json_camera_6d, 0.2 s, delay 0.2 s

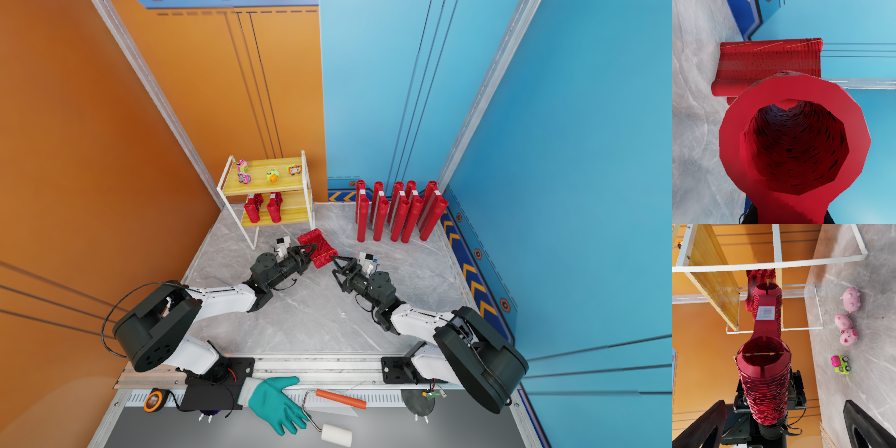R -4 143 695, -76 -45 47, 2 70 71, 82. L -79 88 724, 73 -49 48, 3 -68 -73, 22. Camera 794, 0 -64 -77
{"right": {"position": [-0.004, 0.143, 0.695], "rotation": [0.650, -0.551, 0.523, 0.025, 0.703, 0.710], "gripper": 0.082}, "left": {"position": [-0.079, 0.088, 0.724], "rotation": [-0.685, -0.550, 0.477, 0.034, -0.679, -0.733], "gripper": 0.022}}

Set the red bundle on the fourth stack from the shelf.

{"right": {"position": [-0.043, 0.099, 0.702], "rotation": [0.658, -0.548, 0.516, -0.036, 0.662, 0.748], "gripper": 0.042}, "left": {"position": [-0.079, 0.080, 0.713], "rotation": [-0.680, -0.559, 0.475, 0.007, -0.653, -0.758], "gripper": 0.000}}
